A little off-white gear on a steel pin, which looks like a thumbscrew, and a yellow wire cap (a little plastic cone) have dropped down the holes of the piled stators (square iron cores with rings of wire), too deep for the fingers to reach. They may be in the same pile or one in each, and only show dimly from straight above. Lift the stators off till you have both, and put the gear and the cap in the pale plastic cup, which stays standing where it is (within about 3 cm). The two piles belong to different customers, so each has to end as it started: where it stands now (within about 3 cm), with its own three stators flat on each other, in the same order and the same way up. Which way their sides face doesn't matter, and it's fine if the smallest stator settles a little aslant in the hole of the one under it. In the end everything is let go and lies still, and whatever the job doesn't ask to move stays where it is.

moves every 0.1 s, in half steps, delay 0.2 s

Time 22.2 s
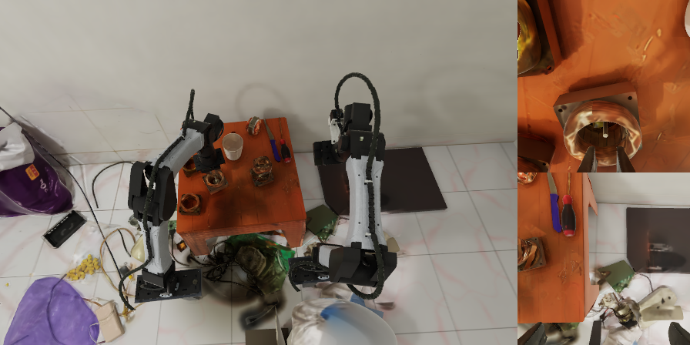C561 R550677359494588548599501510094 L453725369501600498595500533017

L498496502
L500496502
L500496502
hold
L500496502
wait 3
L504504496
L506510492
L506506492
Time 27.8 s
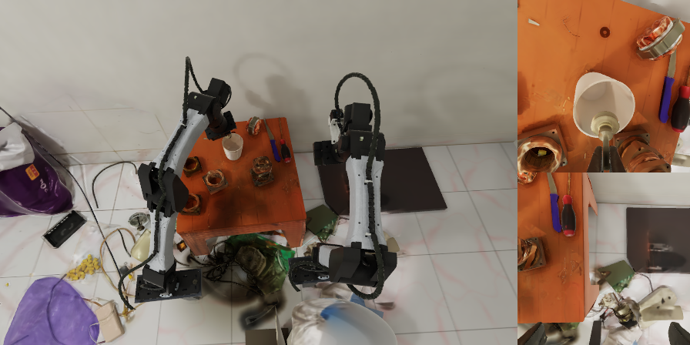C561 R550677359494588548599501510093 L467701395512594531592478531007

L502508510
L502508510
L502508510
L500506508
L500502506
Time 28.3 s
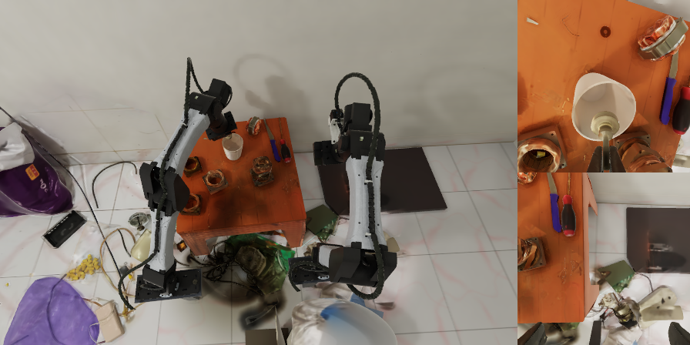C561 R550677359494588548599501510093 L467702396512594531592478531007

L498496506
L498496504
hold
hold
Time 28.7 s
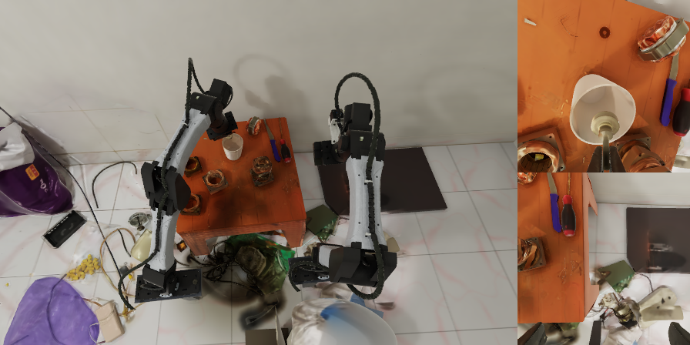C561 R550677359494588548599501510093 L468702396512594531592477531007

hold
L504526502496502502494
L512552503492504502494
L515582513484504505494
L517604519478502507494
L515600525484502505494
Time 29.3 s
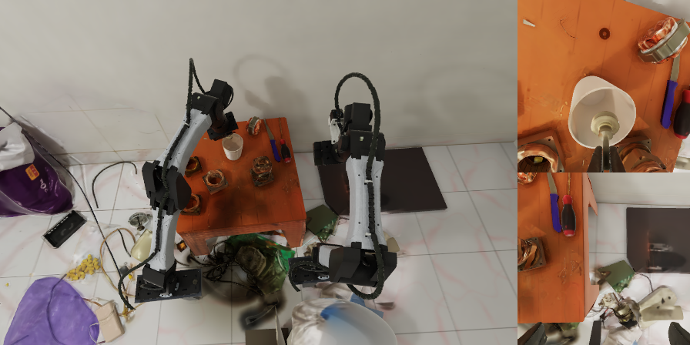C561 R550677359494588548599501510093 L469706397511595529593479531007

L511584519492502502494
L504554506
L504538506500502500494
L504522504
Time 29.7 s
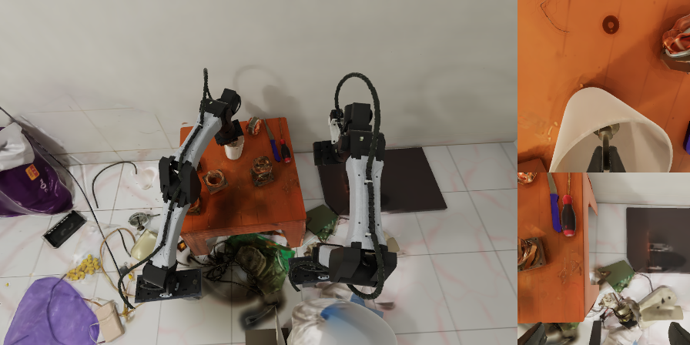C561 R550677359494588548599501510093 L470723401509597522593484532007

L504506502
L502506498
L502506494
L502500496498502500514
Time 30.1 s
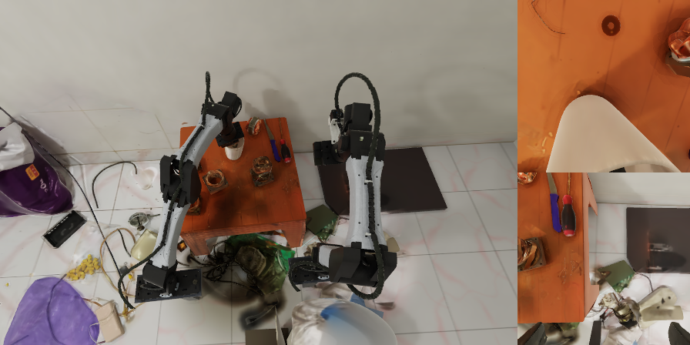C561 R550677359494588548599501510093 L470725402509597523593484532007

L502496498500502500507
L502468500506502498500
L504440502514502495500
L502396498524502491500
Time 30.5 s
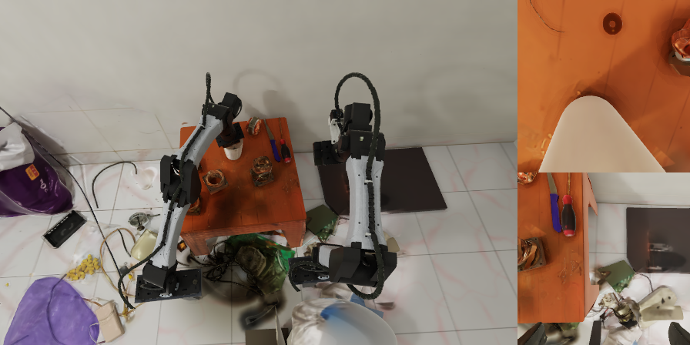C561 R550677359494588548599501510093 L471726402509597523593484532014

L500350494531502488500
L487344473524498491500
L478364453510494496500
L453428406478486505540
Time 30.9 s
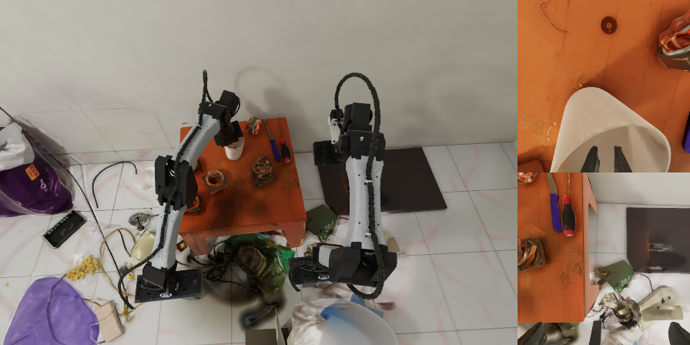C561 R550677359494588548599501510093 L470713401512594531593478530014

L433484365451480514540
L423528354443476517540
L421542352445474515540
L430560375460476510531
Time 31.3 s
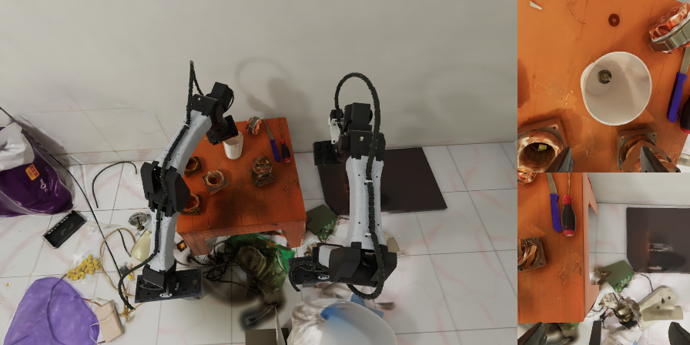C561 R550677359494588548599501510093 L465707387507598519592486537062

L437568405476478505511
L457562438490484502500
L474548469498488500500
L490516496506492496500
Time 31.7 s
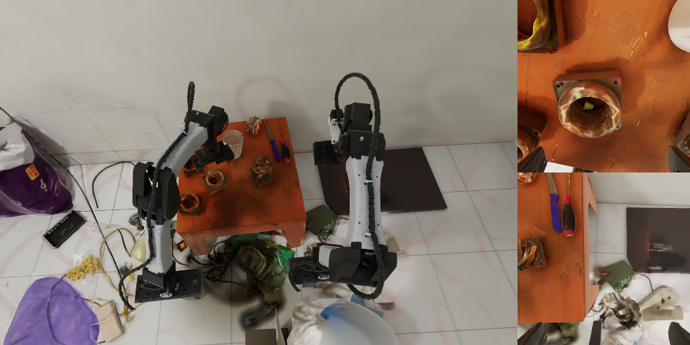C561 R550677359494588548599501510093 L455721366499600495588503547092

L494494506508492496500
L494482506508494496500
L492480500506494498500
L490480496504494498500
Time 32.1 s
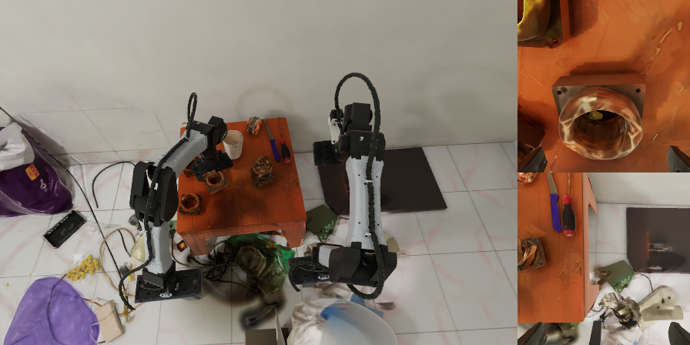C561 R550677359494588548599501510093 L455726367499600497588502548092

L490478492502494498500
L490480494
L494490494
L498498492
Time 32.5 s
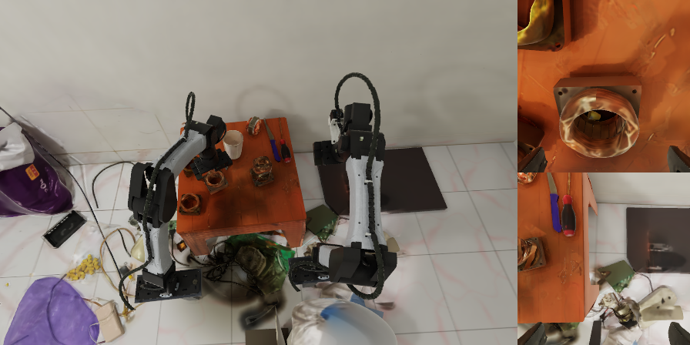C561 R550677359494588548599501510093 L454724368500600500587500549092

L500504490
L500504492
L502504494
hold
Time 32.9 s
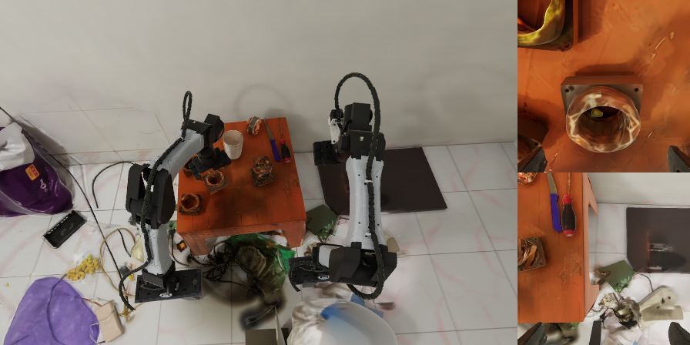C561 R550677359494588548599501510093 L454723367500600499587500550092

hold
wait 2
L500520508502500500500
L499540514504498498500
L499564514
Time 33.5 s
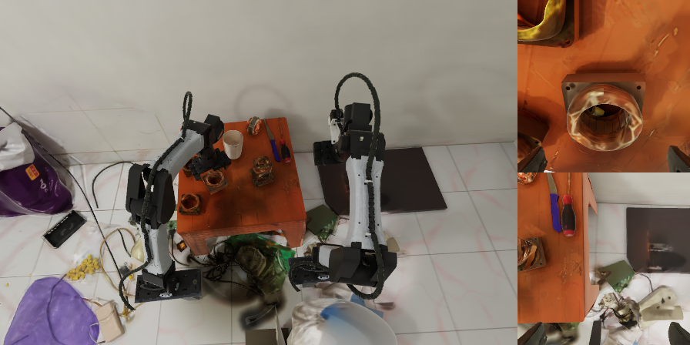C561 R550677359494588548599501510093 L454723366500600498587500550092

L501578516
L501578516
L503576516502500500500
L501556514
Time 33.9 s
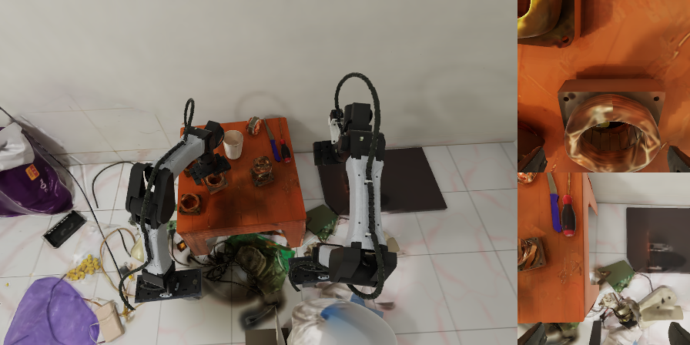C561 R550677359494588548599501510093 L453732365501600498586500551092

L501538512
L500524510
L500520508
L498520508
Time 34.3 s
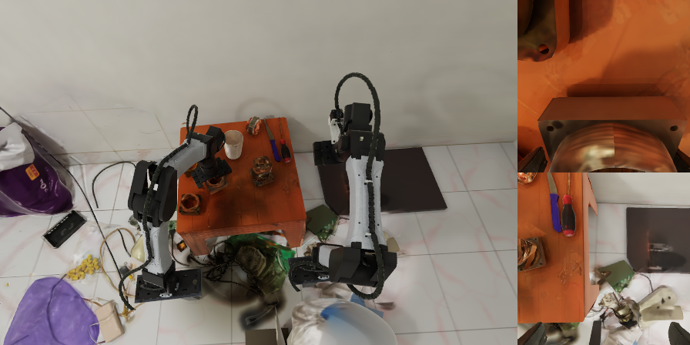C561 R550677359494588548599501510093 L453736365501600498586500551092

L498520506
L498518506
L498518504
L498514502498500502460
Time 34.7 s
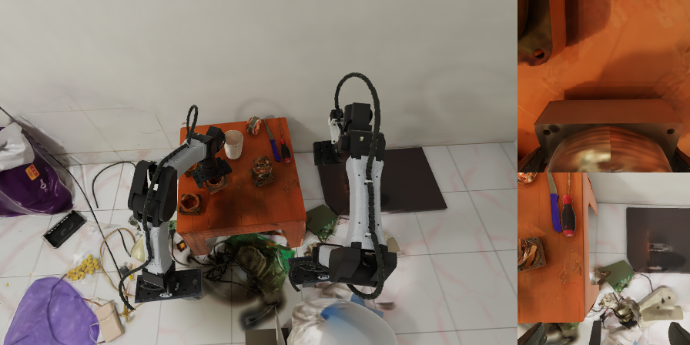C561 R550677359494588548599501510093 L453737366501600499586499551092

L498508502498500502460
L498502502498500502460
L498502500498500502460
L498502502500500502460
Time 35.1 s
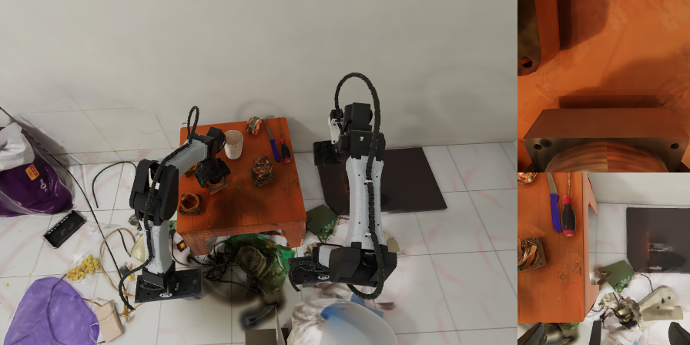C561 R550677359494588548599501510093 L453738366501600498586500551077

L498502498498500502490
L496502496
L496476492496500502490
L494448490494500502490
L501412486
L509378484500500502490
L540384462508500500490
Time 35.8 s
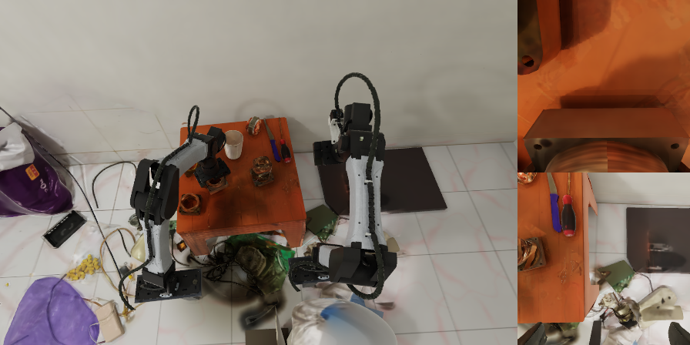C561 R550677359494588548599501510093 L453737365500600494586503551077

L567402437514500497490
L593420397514500495490
L608434379512500493490
L595456397514496491490
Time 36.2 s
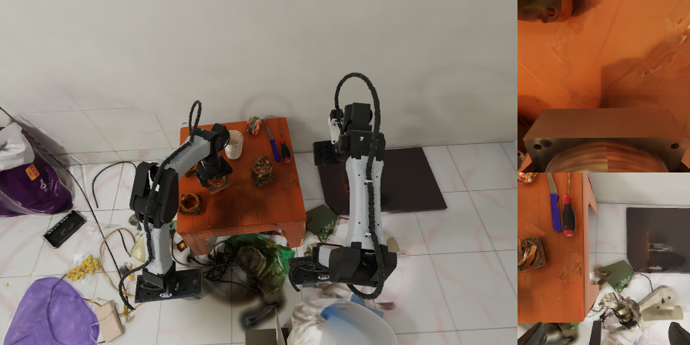C561 R550677359494588548599501510093 L460730357497600494587505550077

L580474424515492489490
L552492463515490487490
L530500493515490487490
L518502509515492487490
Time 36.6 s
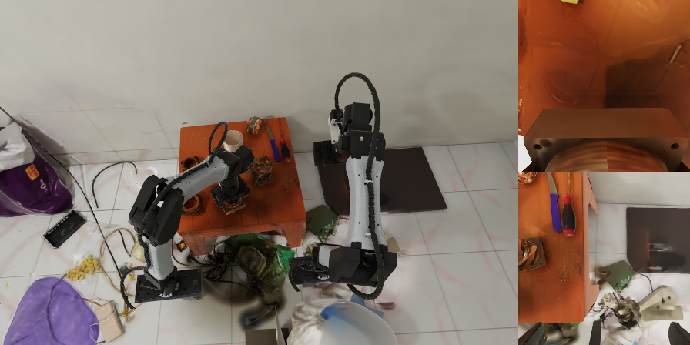C561 R550677359494588548599501510093 L473732340495600493588507547077

L517506513515494487490
L512510507512496489490
L510514504508498494490
L510502504506500494490
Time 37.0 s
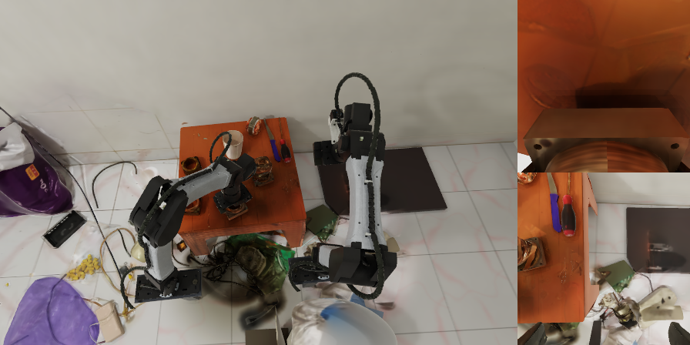C561 R550677359494588548599501510093 L473738340498600496586504550077

L508498502504500496490
L508498502504500496490
L508498502504500496490
L508498502504500496490
L508498502504500496490
L508498502504500496490
L508498502504500496490
L508498502504500496490
L508498502504500496490
L508498502504500496490
L508498502504500496490
L508498502504500496490
L506498500504500496517
L504498496502500498517
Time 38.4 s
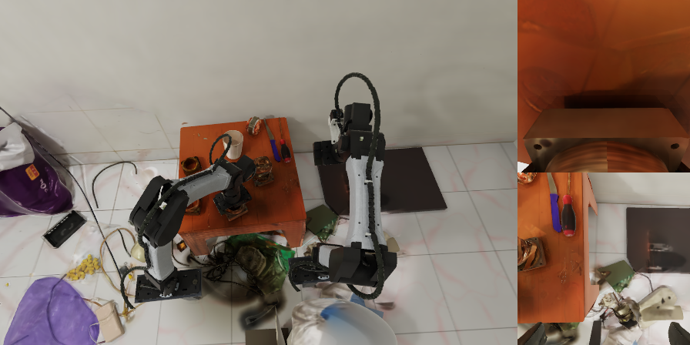C561 R550677359494588548599501510093 L473738340498600496586504550077

L502472492500500498515
L497440488
L496398492
L496360498
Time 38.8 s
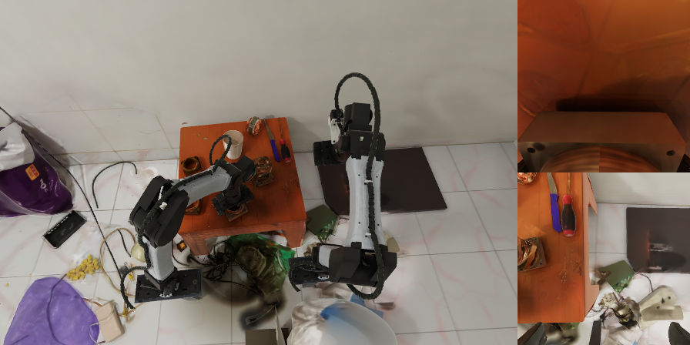C561 R550677359494588548599501510093 L473739340498600497586504551092

L481366529508518498460
L458394550514534497460
L422448578516556505460
L401482599520574509477
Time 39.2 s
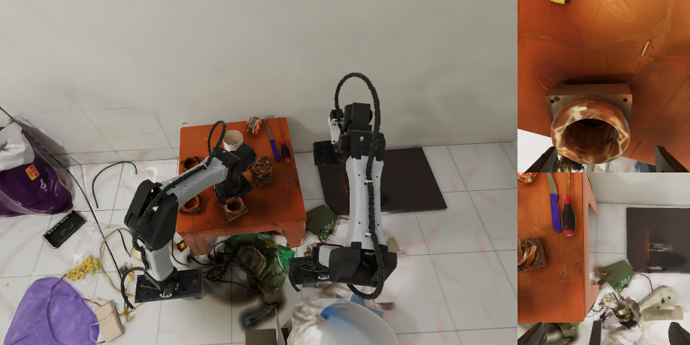C561 R550677359494588548599501510093 L474722346502600502588497547053

L411516598522578509487
L428546594524578509500
L458564552512560509500
L477568519502542508500
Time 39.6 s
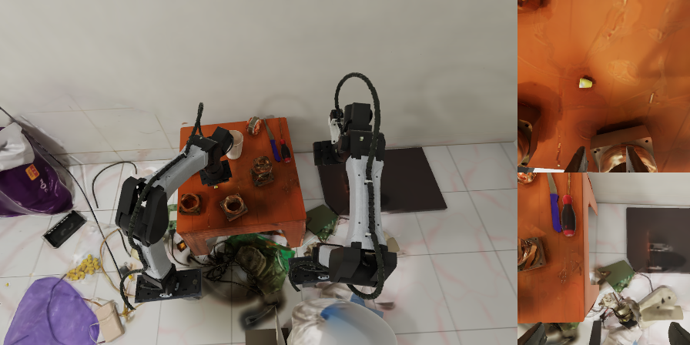C561 R550677359494588548599501510093 L457724360501599510598497520031

L494536510502526504500
L500508510506516502500
L503494512506508500500
L500492506504506500500
